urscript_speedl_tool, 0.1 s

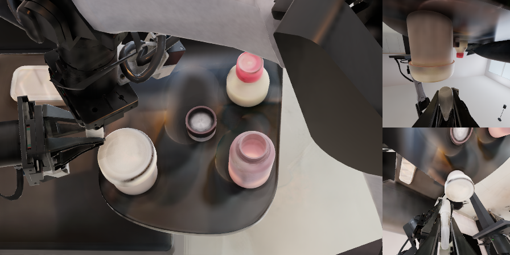R -146 557 270, -16 99 -5, 55 5 -84, 18. L -156 604 267, 96 18 20, -21 2 98, 22. Camera 1328, -4 91 41, 100 5 0

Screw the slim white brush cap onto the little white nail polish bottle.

speedl(in_tool([-0.001, -0.002, -0.065, -0.03, -0.01, 0.00]), a=5) # right
rq_move(215) # right
speedl(in_tool([-0.017, 0.006, -0.007, -0.05, -0.08, -0.01]), a=5) # left
rq_move(255) # left
